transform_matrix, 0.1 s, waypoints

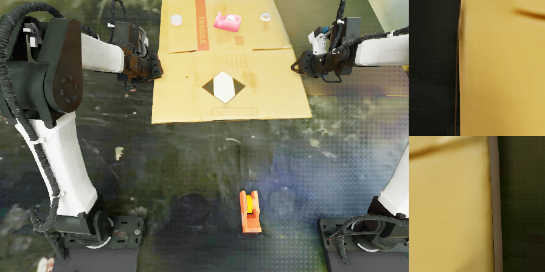R 531 -250 23, 56 31 -77, 6 -94 -34, 28. L 501 232 22, 59 -27 -76, 5 -93 37, 29. Camera -38 75 596, 46 -1 -89, 1 -100 2
right matrix: 0.825 0.059 0.562 0.531 -0.147 -0.938 0.314 -0.250 0.546 -0.341 -0.765 0.023; gripper: 0.028
left matrix: 0.808 0.054 0.587 0.501 0.257 -0.929 -0.268 0.232 0.531 0.367 -0.764 0.022; gripper: 0.029

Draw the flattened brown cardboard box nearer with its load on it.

right matrix: 0.849 0.110 0.517 0.511 -0.128 -0.906 0.403 -0.225 0.513 -0.408 -0.755 0.028; gripper: 0.026
left matrix: 0.831 -0.024 0.556 0.485 0.217 -0.906 -0.363 0.204 0.512 0.422 -0.748 0.028; gripper: 0.026
